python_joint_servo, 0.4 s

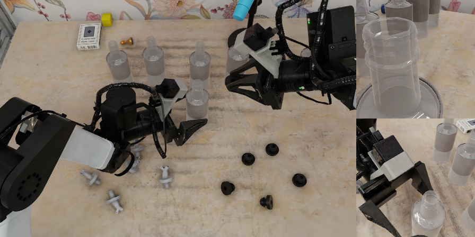R joints 14 96 74 -23 -50 -38, 383 -76 207, 25 85 -46, 96 -28 1, 27. L joints -25 121 50 58 37 8, 404 3 80, 45 -88 -18, -89 -45 0, 84. Camera -8 0 705, 52 5 -85, 3 -100 -4
right.servo_j([0.236, 1.681, 1.289, -0.399, -0.880, -0.671])
right.gripper.move(0.027)
left.servo_j([-0.429, 2.107, 0.867, 1.004, 0.652, 0.136])
left.gripper.move(0.084)

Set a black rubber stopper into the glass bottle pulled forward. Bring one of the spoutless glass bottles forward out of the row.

right.gripper.move(0.007)
left.servo_j([-0.401, 2.025, 0.819, 1.083, 0.696, 0.141])
left.gripper.move(0.085)
